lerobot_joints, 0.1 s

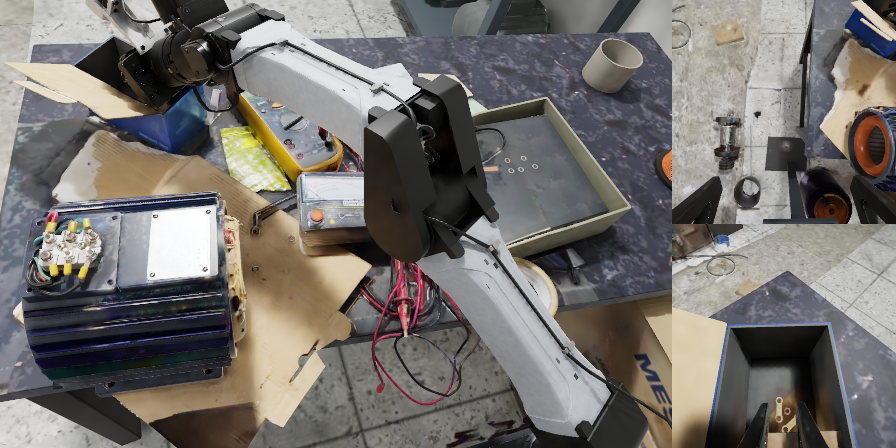R joints 30 156 142 -27 -11 -10, 586 79 75, 55 55 -63, 71 -71 0, 21. L joints 12 77 97 -83 6 11, 278 342 303, 47 -1 -89, -1 -100 0, 95. Camera 37 7 555, 47 -24 -85, -26 -96 13
{"right_j1.pos": 29.9, "right_j2.pos": 155.9, "right_j3.pos": 142.3, "right_j4.pos": -26.7, "right_j5.pos": -11.4, "right_j6.pos": -9.7, "right_grip.pos": 22, "left_j1.pos": 12.5, "left_j2.pos": 77.0, "left_j3.pos": 97.4, "left_j4.pos": -83.3, "left_j5.pos": 6.3, "left_j6.pos": 11.3, "left_grip.pos": 100}

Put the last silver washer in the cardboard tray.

{"right_j1.pos": 29.9, "right_j2.pos": 153.2, "right_j3.pos": 141.6, "right_j4.pos": -27.2, "right_j5.pos": -11.3, "right_j6.pos": -9.7, "right_grip.pos": 23, "left_j1.pos": 12.5, "left_j2.pos": 77.0, "left_j3.pos": 97.4, "left_j4.pos": -83.3, "left_j5.pos": 6.3, "left_j6.pos": 11.3, "left_grip.pos": 100}
